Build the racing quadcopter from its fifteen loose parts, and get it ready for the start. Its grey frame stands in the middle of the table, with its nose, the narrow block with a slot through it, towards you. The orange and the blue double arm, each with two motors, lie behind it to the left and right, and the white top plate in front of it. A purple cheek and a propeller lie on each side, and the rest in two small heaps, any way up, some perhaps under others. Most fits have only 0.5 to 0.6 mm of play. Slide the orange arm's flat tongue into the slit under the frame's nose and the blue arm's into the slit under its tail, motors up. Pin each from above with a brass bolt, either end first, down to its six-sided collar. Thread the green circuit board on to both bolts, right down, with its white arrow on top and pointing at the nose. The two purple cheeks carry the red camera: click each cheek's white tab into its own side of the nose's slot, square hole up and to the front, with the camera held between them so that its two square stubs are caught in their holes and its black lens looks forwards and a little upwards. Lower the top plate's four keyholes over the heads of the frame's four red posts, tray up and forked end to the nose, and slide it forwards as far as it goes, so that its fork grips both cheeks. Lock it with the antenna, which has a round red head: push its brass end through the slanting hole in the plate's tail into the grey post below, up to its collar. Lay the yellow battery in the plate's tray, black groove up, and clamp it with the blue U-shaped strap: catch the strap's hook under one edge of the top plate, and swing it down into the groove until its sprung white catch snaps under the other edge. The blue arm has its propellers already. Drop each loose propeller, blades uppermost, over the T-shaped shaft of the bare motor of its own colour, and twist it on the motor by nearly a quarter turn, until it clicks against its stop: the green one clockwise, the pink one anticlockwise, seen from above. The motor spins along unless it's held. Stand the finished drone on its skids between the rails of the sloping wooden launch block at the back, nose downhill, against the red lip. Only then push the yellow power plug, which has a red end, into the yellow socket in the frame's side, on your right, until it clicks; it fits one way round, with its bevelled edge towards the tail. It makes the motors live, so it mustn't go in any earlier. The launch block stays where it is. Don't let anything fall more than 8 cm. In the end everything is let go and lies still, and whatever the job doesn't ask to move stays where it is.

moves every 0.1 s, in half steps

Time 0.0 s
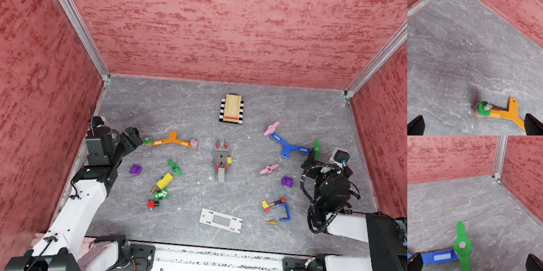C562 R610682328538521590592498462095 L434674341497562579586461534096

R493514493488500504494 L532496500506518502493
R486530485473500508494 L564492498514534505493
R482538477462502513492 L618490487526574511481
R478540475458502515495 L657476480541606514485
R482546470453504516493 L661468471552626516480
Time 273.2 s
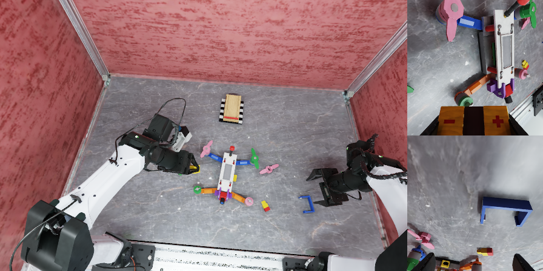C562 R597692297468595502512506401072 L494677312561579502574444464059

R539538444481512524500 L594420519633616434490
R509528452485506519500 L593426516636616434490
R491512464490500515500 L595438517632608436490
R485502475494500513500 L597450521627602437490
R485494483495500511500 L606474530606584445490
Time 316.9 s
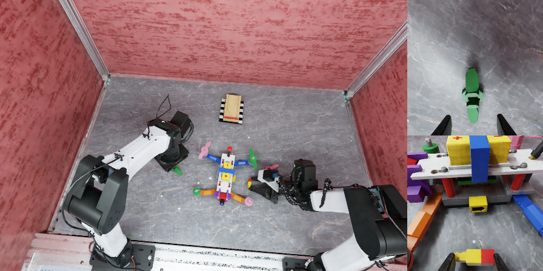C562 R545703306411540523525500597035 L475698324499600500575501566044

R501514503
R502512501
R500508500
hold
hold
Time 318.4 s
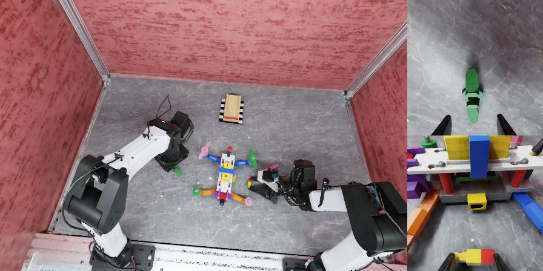C562 R545704306412540524525499597035 L475698324499600500575501566044

hold
hold
R500502500499500497517
R500502500499500497517
R500500500498500499513
hold
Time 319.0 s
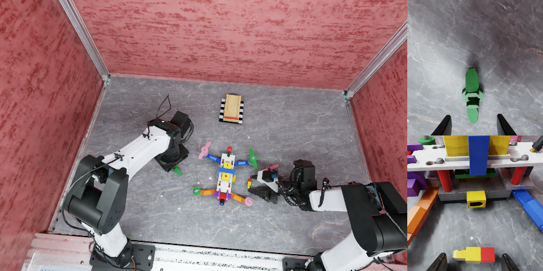C562 R545705306412541524526499597051 L475698324499600500575501566044

hold
hold
R510484492497498501500
R521470483493498500500
R539470479486504488500
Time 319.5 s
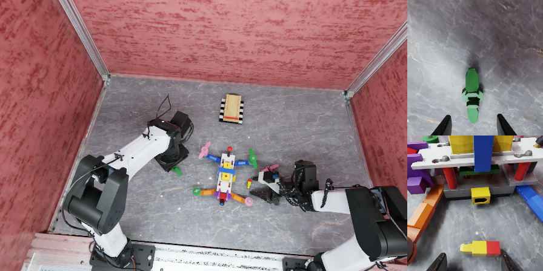C562 R547703305413544523526501596051 L475698324499600500575501566044

R551476479479510478500
R542498475469508457500
R529518472463506438500
R520518475464504426500
R514512476468502420500
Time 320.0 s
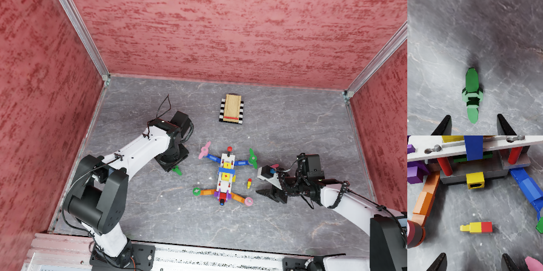C562 R551700304430569519529504596051 L475698324499600500575501566044

R504498491477500428500
R491484506484500435500
R482480512491500453500
R478486514494500467500
R495504504492504480500
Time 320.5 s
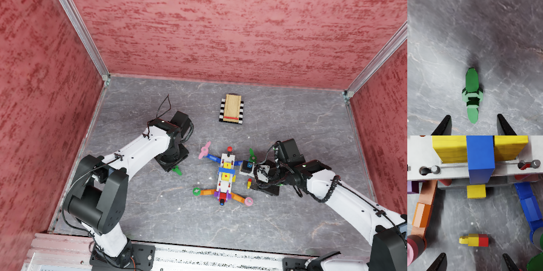C562 R545695306453587514523497597051 L475698324499600500575501566044

R504512498492506487500
R508508498493506493500
R503504499496504495500
hold
R499502504
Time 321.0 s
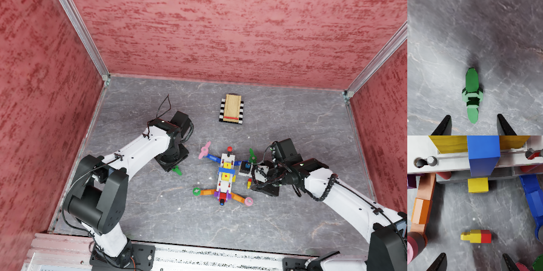C562 R546696306457589512525499597051 L475698324499600500575501566044

R497500505
R497500505
hold
hold
hold
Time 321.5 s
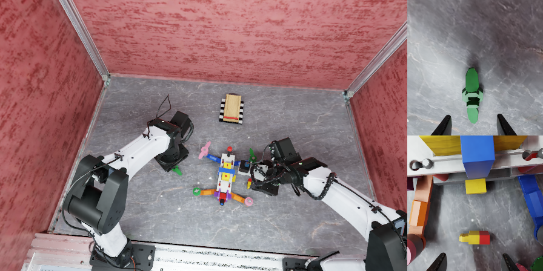C562 R546696306457590512526499597051 L475698324499600500575501566044

hold
R495510504
R491520506
R489526505
R489526505
R493518503
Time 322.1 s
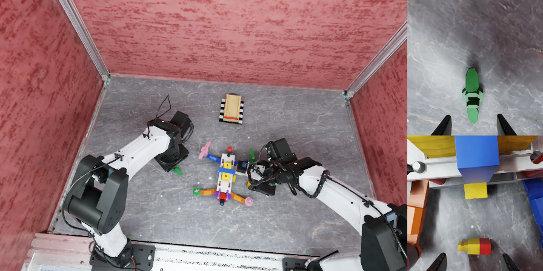C562 R544699307458590511525500597051 L475698324499600500575501566044

R498514499
R499518497
R498522499
R498526499
R501528496
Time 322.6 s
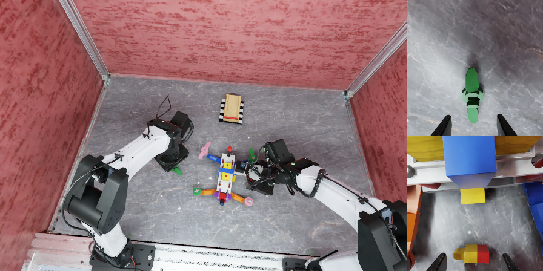C562 R544701308457590512525499597051 L475698324499600500575501566044

R500528493
R500526493
R500520493
R501514496
R502510497
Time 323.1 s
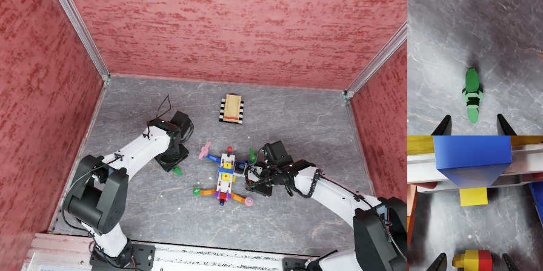C562 R543703307457590512525499597051 L475698324499600500575501566044

R503510495
R503512492
R502510494
R502506497
hold
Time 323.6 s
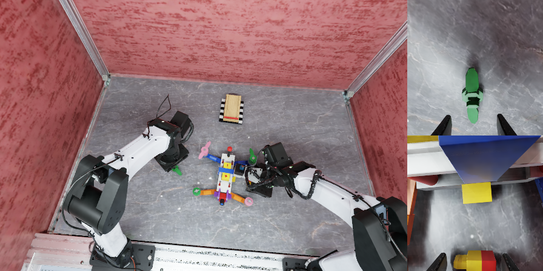C562 R544705307457590512525499597051 L475698324499600500575501566044

hold
R500500500498502499472
R500500500498502499472
R500500500498500499484
R500500500500500500488
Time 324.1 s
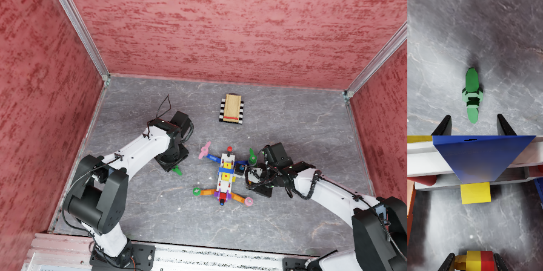C562 R544705307457590512526499597035 L475698324499600500575501566044

R500500500500500500488
R500500500500500500488
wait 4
R503482495497504498490
R508464491493508495490
R525454488484538489490
R538444490477566484490
R539450493478584482490
R538464495480590484490
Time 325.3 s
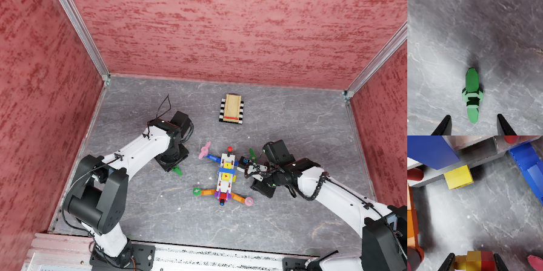C562 R548700305468594512552507585035 L475698324499600500575501566044

R537478492481590482490
R538480495484590481490
R537474499492612480490
R538470502499634477490
R538472502509648480490
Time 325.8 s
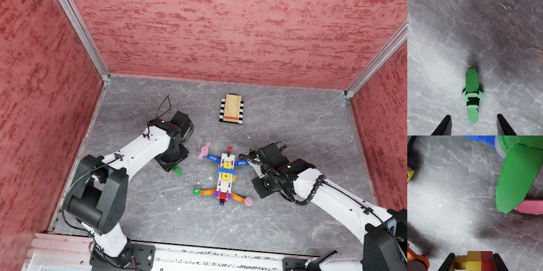C562 R553700303491599514592503538035 L475698324499600500575501566044

R538470505519656479490
R538474505530650484490
R535474505538644487490
R532482503540624491490
R533488501542610492490
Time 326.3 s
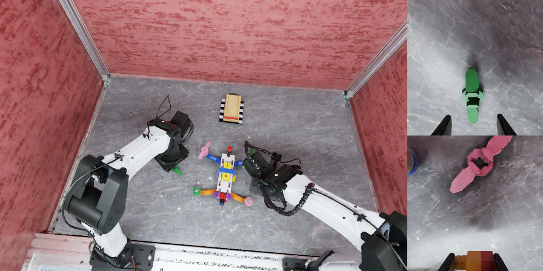C562 R556698303516595525591496459035 L475698324499600500575501566044

R532500496536584493490
R534510490531564494490
R540522484518542491490
R540524484511528491490
R532514493508516491490
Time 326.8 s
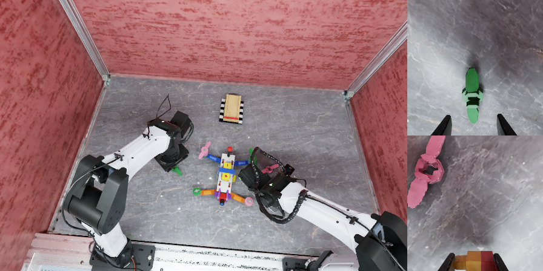C562 R560702299527592528573499432035 L475698324499600500575501566044

R523504499507510493490
R514496505507506493490
R513496506506504495490
R514496505505502493490
R512496504505502493490
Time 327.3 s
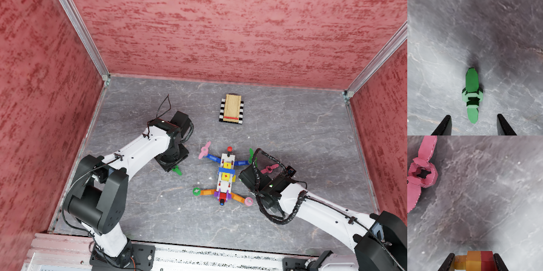C562 R561702300528591529571501430035 L475698324499600500575501566044

R513496502505502493490
R510498500
R507498500
hold
hold
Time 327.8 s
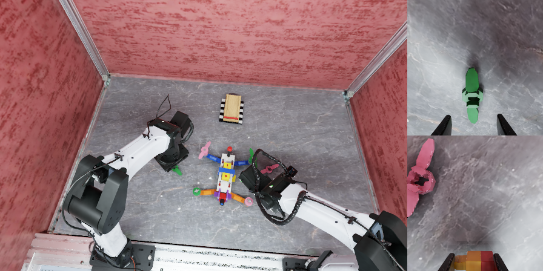C562 R562702300531590531571500429035 L475698324499600500575501566044

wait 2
R498504499
R498510499501498498490
R498512499
R498516499502498497490
R499520502
R499516502
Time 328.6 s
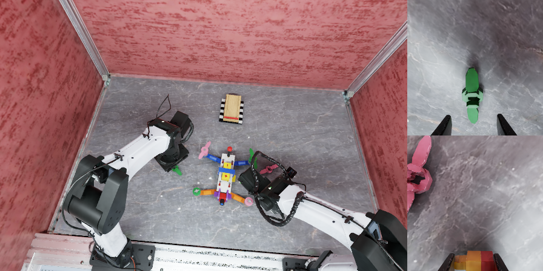C562 R563704299532589531571499430035 L475698324499600500575501566044

R498512503
R495506504
R496504502
R496504502
R496504502
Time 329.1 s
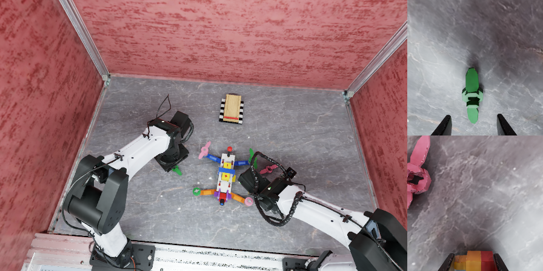C562 R563705300532589532571499430035 L475698324499600500575501566044

R497504501
hold
hold
hold
hold
R500502500501500498517
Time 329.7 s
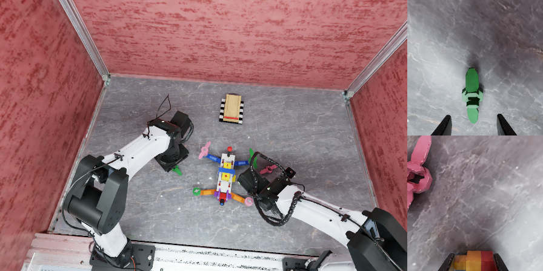C562 R562705300532589532571500430037 L475698324499600500575501566044

R500502500501500498517
R501502498501500498514
hold
hold
hold
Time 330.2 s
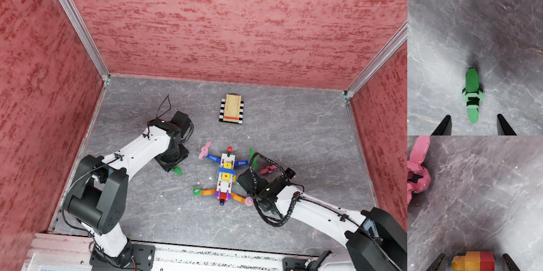C562 R562705300533589533571499430051 L475698324499600500575501566044

R500480493498500499500
R503462485495500497500
R489448470484494501500
R473436465479486510500
R467438467461484531500
R472448463444484549500
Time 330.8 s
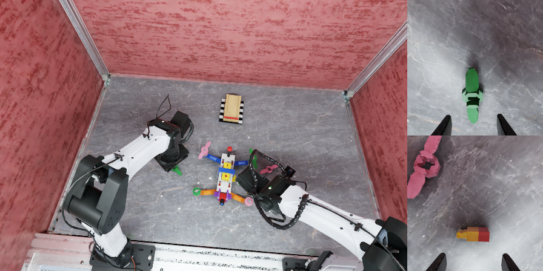C562 R560698296527593526574496433051 L475698324499600500575501566044

R483460469432486563500
R487466469427488571500
R486472478430490573500
R485476490434494574500
R490492508444498566500
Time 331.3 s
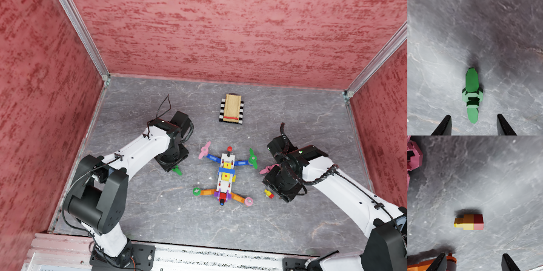C562 R563694298493599489572497431051 L475698324499600500575501566044

R495500521457500558500
R493508514469500544500
R491512503476500535500
R486500493483498525500
R483490493489498519500
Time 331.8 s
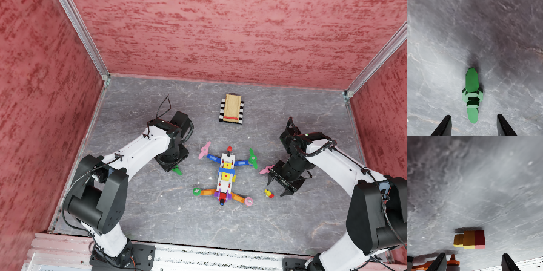C562 R566699301478594473571496430051 L475698324499600500575501566044

R483482496495500518500
R485480497496500517500
R486482495495500514500
R486482495495502514500
R488486496496502512500
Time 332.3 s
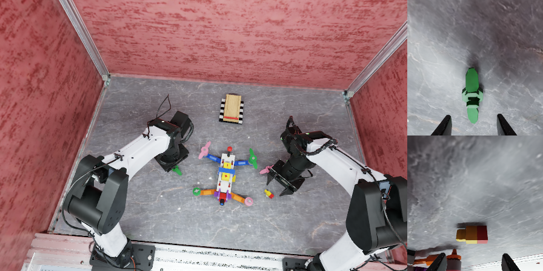C562 R565698301475593472572498430051 L475698324499600500575501566044

R492490497496502509500
R495494497
R497496501
hold
hold
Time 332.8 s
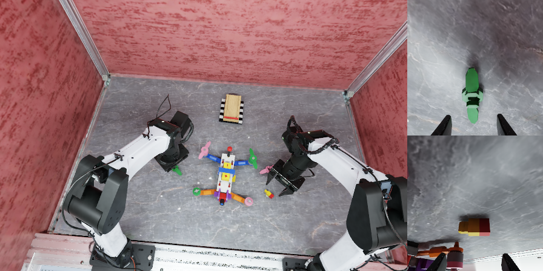C562 R564697301471591471571500430051 L475698324499600500575501566044

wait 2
R497514501501498498500
R494526501503496499500
R494526501
R497528498503496499500
R496530495500494500500
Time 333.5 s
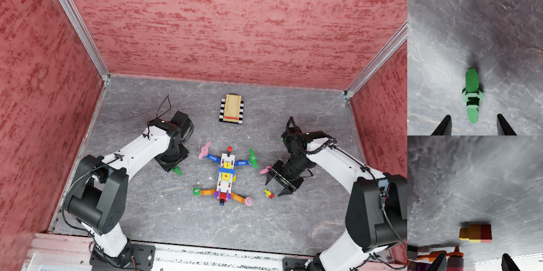C562 R563699301471591471571500430051 L475698324499600500575501566044

R496524495
R496520495
R493520495
R493524495
R493528495503498499500
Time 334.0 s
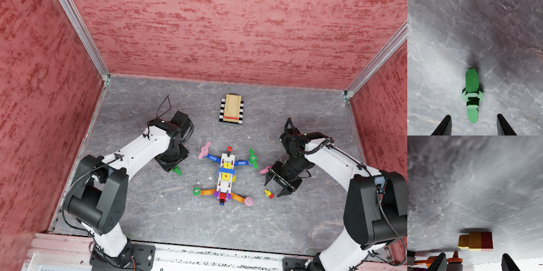C562 R563701301471591470572500431051 L475698324499600500575501566044

R493530493
R494528491
R493526493
R493520495
R492516497
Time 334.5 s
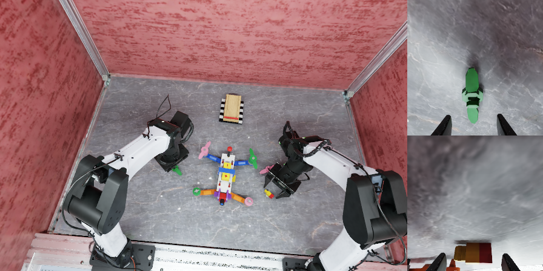C562 R563704300471591471572501431051 L475698324499600500575501566044

R493512495
R493512495
R495510494
R495510494
R496508495
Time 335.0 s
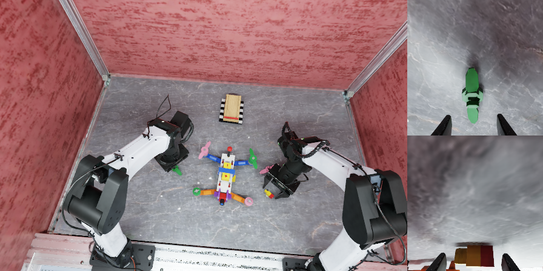C562 R562705300471591471573501432051 L475698324499600500575501566044

R497506498
hold
hold
hold
hold
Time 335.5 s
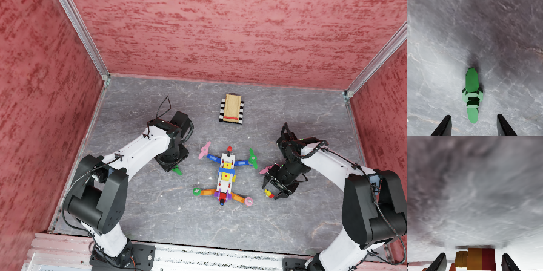C562 R562706300471591471573501431051 L475698324499600500575501566044

R501500498498500499471
R501500498498500499471
R501500498498500499484
R501500498498498499488
R501500498498498499488
R501500498498498499488
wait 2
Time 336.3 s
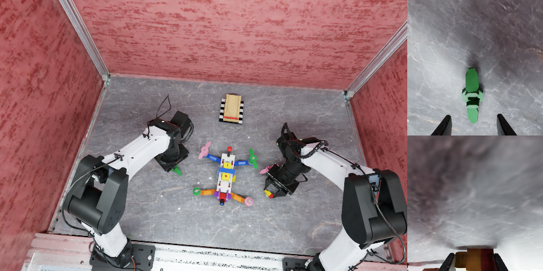C562 R562706300471591471572501431035 L475698324499600500575501566044

hold
hold
hold
R507480497499500497490
R509460494498500496490
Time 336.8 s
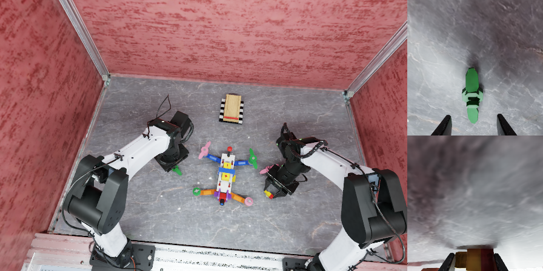C562 R562705299472591469573499431035 L475698324499600500575501566044

R539446525516502477490
R564436559536506462490
R588432583565510441490
R602432595585514427490
R598440587592514420490
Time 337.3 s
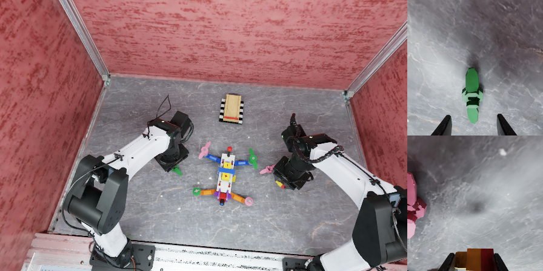C562 R573696307497600493571497430035 L475698324499600500575501566044

R586450579594514421490
R574458573590514426490
R567456576594514431490
R560454575591514439490
R553452571589512445490
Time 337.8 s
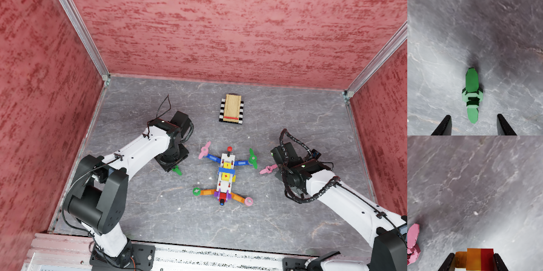C562 R584696311539587531571494430035 L475698324499600500575501566044

R546454566582512452490
R542454563577510456490
R538452561571510464490
R538456558566508468490
R537464552557508474490
